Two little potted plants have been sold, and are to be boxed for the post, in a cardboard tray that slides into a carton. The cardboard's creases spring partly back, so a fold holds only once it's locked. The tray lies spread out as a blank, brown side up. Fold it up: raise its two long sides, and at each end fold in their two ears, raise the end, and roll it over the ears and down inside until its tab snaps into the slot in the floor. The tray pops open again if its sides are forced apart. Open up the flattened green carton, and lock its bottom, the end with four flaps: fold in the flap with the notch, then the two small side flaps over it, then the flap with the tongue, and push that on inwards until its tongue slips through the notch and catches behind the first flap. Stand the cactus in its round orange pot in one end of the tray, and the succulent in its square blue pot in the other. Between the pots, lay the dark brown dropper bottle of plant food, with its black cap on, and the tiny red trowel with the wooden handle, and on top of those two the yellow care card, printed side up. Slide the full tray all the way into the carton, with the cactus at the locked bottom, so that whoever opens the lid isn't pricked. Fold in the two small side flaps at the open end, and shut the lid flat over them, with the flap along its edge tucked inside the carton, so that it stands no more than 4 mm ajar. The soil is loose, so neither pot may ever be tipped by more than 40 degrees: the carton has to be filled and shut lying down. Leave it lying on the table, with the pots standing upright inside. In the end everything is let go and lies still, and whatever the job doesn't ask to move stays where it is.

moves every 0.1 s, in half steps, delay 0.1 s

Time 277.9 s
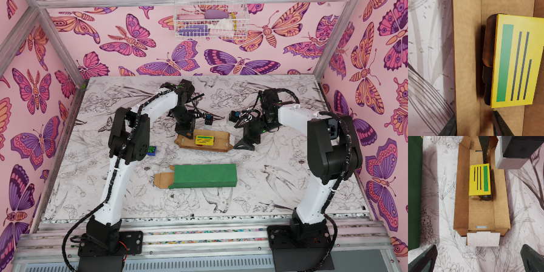C557 R533701375433573508511500599090 L489718390528596493490495401035

L501504509515500499494
L499504508520500499500
L499504508524500498495
L499504508526500499500
L499504510527498501500
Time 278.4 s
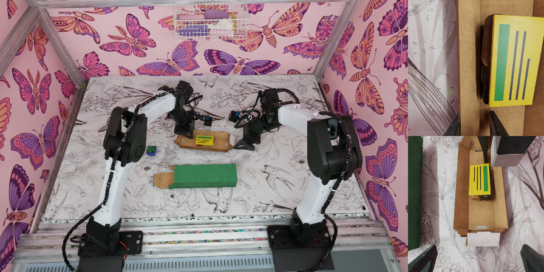C557 R533701375433574508511500599090 L489718390530595498490501400029

L496504511527498503500
L495504509519498507500
L495504507508498507500
L494504504501498509491
L495504502497498508491
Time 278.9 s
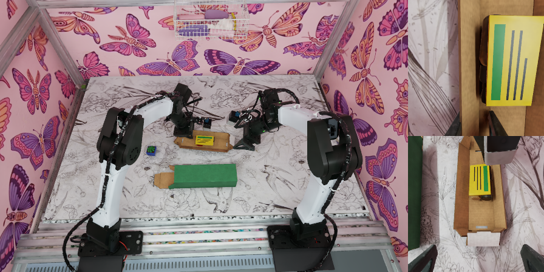C557 R533701375433574508511500599090 L489717390533594506490510401027

L496504501493498508489
L497504497492500506494
L498502495490500505493
L498502493490500505495
L500502494492500504489
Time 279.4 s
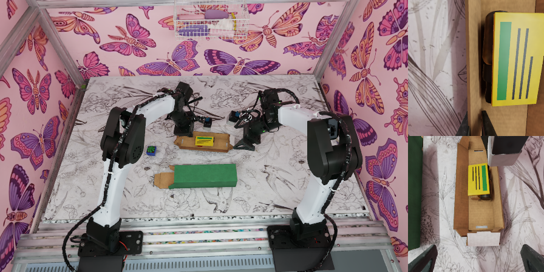C557 R533701375433574508511500599090 L488718390529596501491504401010

L501500496497500501492
hold
hold
hold
hold
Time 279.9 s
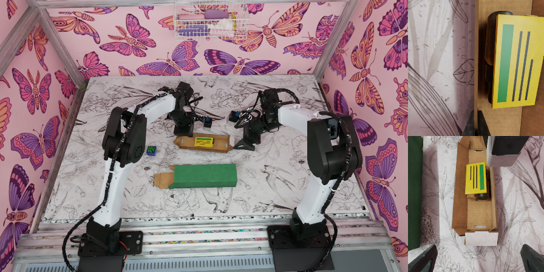C557 R533701375433574508511500599090 L488718389528596498491501400003

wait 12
R481512500499500502500
R463522497501500504500
R448532496502500507500
R439532499504500508500
R456514510506502506500
R465514520508504507500
